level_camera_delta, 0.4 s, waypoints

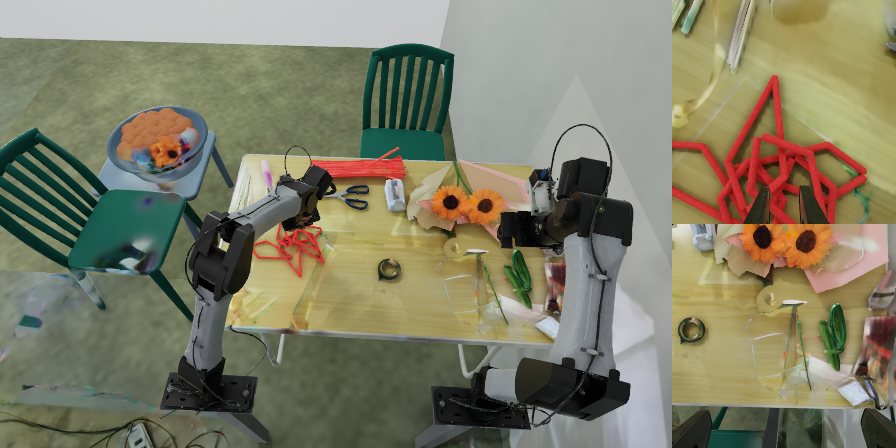R 378 668 438, 1 89 46, 100 0 -4, 92. L -121 903 643, -23 89 40, 91 5 41, 19. Camera 985, 0 82 57, 100 1 0

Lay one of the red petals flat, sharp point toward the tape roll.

R500500500 L479499503496510494501
